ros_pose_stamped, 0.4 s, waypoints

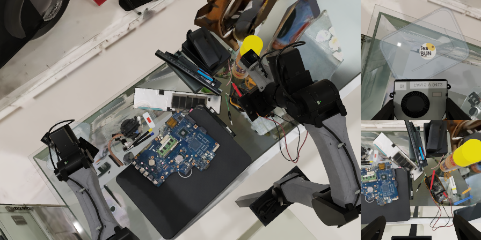R 277 -276 302, 46 -1 -89, 0 -100 1, 92. L 483 204 84, 33 10 -94, 31 -95 0, 66. Camera 161 59 1133, 20 -16 -97, -62 -78 0
right_pose: {position: {x: 0.2765, y: -0.2757, z: 0.3017}, orientation: {x: 0.971, y: -0.001, z: 0.238, w: 0.005}}
right_gripper: {position: 0.0920}
left_pose: {position: {x: 0.4832, y: 0.2040, z: 0.0841}, orientation: {x: -0.972, y: -0.155, z: -0.176, w: 0.026}}
left_gripper: {position: 0.0657}

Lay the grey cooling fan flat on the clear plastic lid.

right_pose: {position: {x: 0.2765, y: -0.2755, z: 0.3018}, orientation: {x: 0.971, y: -0.001, z: 0.238, w: 0.005}}
left_pose: {position: {x: 0.5341, y: 0.2157, z: 0.0661}, orientation: {x: -0.968, y: -0.186, z: -0.165, w: 0.026}}
left_gripper: {position: 0.0608}
